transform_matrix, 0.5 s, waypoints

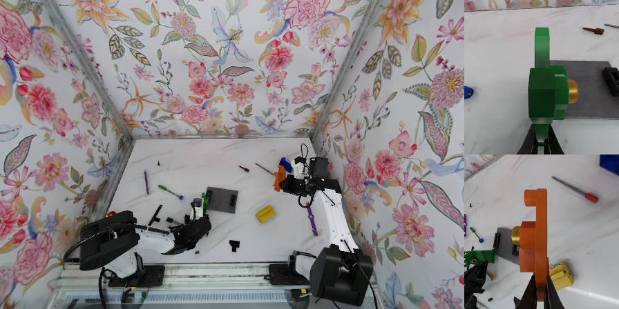R 298 -274 190, 50 43 -75, 1 -87 -50, 8. L 249 72 53, 87 -14 -48, -15 -99 0, 8. Camera -120 -61 901, 64 0 -77, -1 -100 0
right matrix: 0.864 0.006 0.504 0.298 -0.247 -0.866 0.435 -0.274 0.439 -0.500 -0.746 0.190; gripper: 0.008
left matrix: 0.473 -0.153 0.867 0.249 -0.071 -0.988 -0.136 0.072 0.878 0.003 -0.479 0.053; gripper: 0.008

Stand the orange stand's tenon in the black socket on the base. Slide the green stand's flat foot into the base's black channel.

right gripper: 0.000
left matrix: 0.481 -0.167 0.861 0.252 -0.080 -0.986 -0.147 0.068 0.873 0.001 -0.488 0.049; gripper: 0.000
